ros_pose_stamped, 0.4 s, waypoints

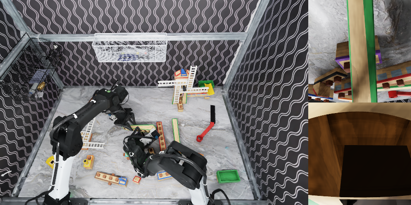R 343 -16 107, 97 5 -22, -17 -49 -85, 32. L 371 22 107, -17 -49 -86, 92 -40 4, 35. Camera -101 -108 914, 62 1 -79, 1 -100 -1
right_pose: {position: {x: 0.3435, y: -0.0161, z: 0.1072}, orientation: {x: -0.683, y: 0.381, z: -0.528, w: 0.331}}
right_gripper: {position: 0.0316}
left_pose: {position: {x: 0.3709, y: 0.0218, z: 0.1067}, orientation: {x: 0.809, y: 0.523, z: -0.212, w: 0.165}}
left_gripper: {position: 0.0348}

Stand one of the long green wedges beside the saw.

right_pose: {position: {x: 0.3419, y: -0.0148, z: 0.1094}, orientation: {x: -0.681, y: 0.381, z: -0.529, w: 0.334}}
right_gripper: {position: 0.0000}
left_pose: {position: {x: 0.3786, y: 0.0413, z: 0.1391}, orientation: {x: 0.811, y: 0.520, z: -0.213, w: 0.164}}
